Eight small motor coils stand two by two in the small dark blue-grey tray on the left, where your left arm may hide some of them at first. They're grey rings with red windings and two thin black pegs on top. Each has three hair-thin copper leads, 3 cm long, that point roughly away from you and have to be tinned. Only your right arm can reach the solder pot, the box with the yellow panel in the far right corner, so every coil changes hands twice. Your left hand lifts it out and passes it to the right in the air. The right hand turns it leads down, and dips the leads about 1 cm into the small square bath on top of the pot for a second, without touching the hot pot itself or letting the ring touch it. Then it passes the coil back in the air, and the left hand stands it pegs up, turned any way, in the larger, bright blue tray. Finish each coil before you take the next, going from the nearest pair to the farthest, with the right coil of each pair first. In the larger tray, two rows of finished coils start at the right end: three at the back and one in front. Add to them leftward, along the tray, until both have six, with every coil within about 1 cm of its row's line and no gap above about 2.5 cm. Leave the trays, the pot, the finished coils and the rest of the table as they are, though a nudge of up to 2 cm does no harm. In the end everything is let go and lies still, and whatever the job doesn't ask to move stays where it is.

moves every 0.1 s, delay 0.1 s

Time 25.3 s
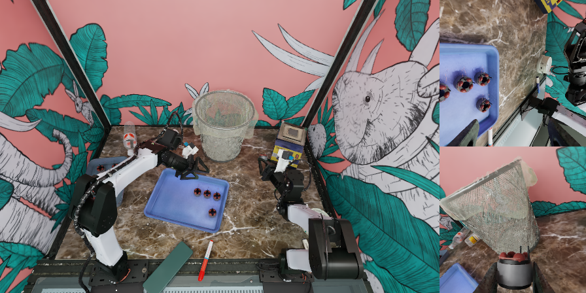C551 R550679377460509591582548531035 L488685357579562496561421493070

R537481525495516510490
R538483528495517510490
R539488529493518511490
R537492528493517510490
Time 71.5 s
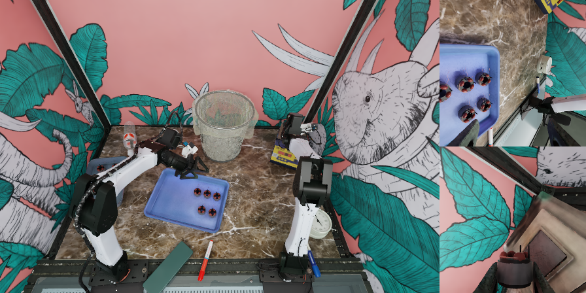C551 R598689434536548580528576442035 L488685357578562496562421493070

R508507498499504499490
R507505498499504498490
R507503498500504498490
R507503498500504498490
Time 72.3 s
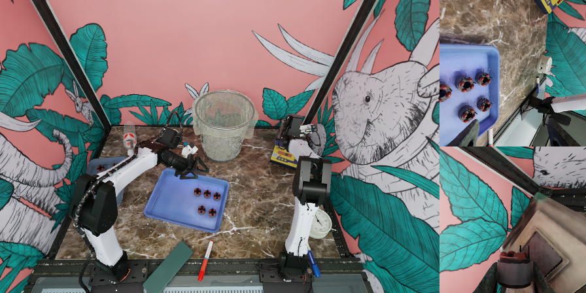C551 R599691434538548579528576441035 L488685357578562496562421493070

R502501499
hold
hold
hold
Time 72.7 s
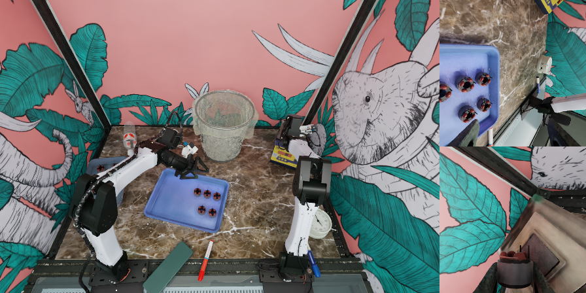C551 R600691434539548579527576441035 L488685357578562496562421493070

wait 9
R500482500
R500464500
R493453487503493496490
R487444473508486492490
R479451460509481489490
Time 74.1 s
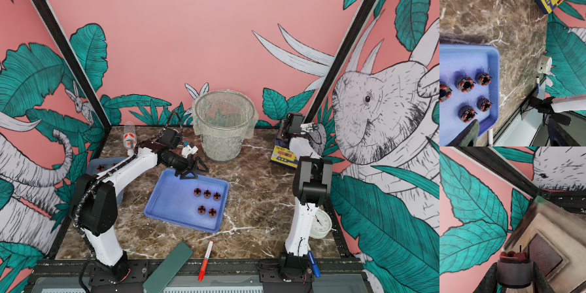C551 R599688432538549578529574439035 L488685357578562496562421493070

R476448462513479487490
R480449475515481488490
R477454477516481488490
R474460475516480487490
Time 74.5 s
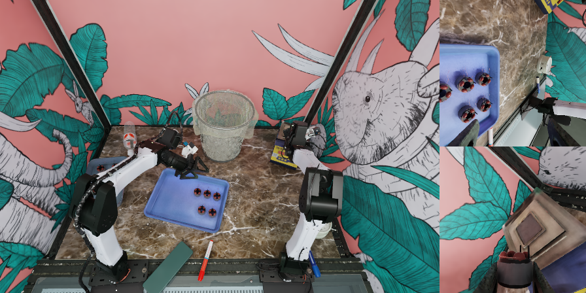C551 R593683418528544585543573448035 L488685357578562496562421493070

R475464475515482488490
R473463475516481488490
R470461475517480487490
R471464476516481488490
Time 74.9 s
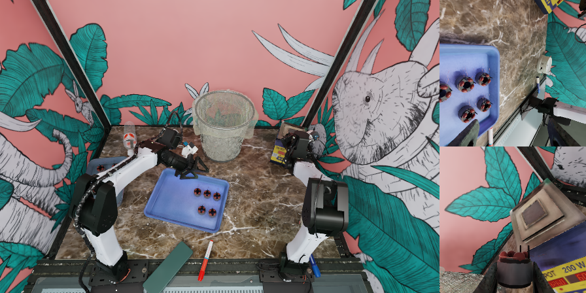C551 R588682410518538591555573458035 L488685357578562496562421493070

R468467475516481488490
R466469474517480487490
R468472476515481488490
R464473476516480488490
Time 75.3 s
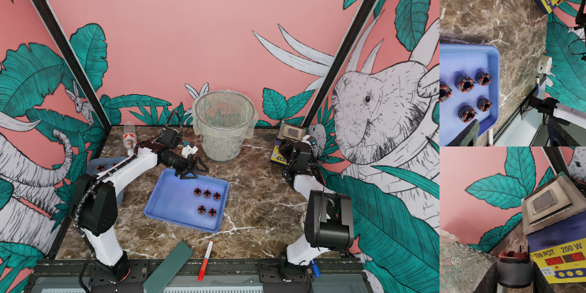C551 R580681399505530595567570474035 L488685357578562496562421493070

R460473476517479487490
R461475476516480488490
R460477475516480488490
R459477475516479487490
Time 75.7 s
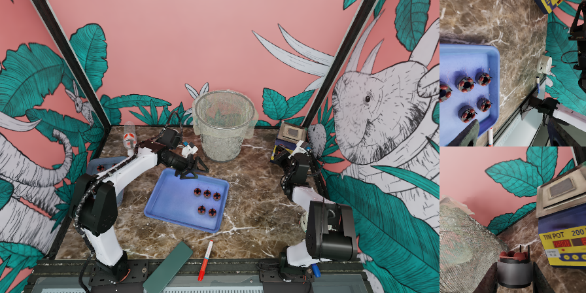C551 R572682391492524597575565490035 L488685357578562496562421493070

R461479477516481488490
R459482476516480488490
R457483475516479488490
R461483477515481489490
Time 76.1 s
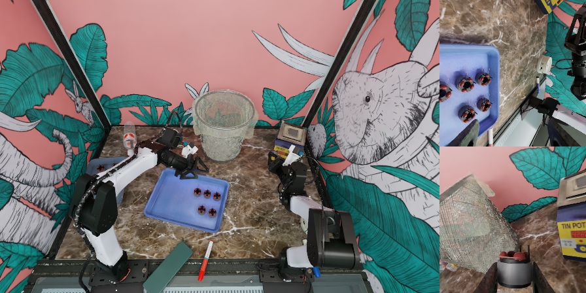C551 R562683384478518596581559508035 L488685357578562496562421493070

R459483476516480489490
R457485476517480488490
R460487477515481489490
R458488477515481489490
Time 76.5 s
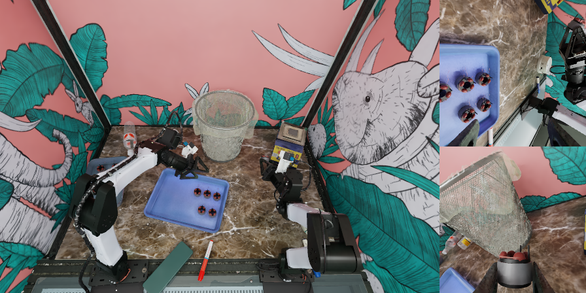C551 R551685377463515592582551525035 L488685357578562496562421493070

R458488477516480489490
R461489478515482490490
R460492478515481489490
R458496478514481489490
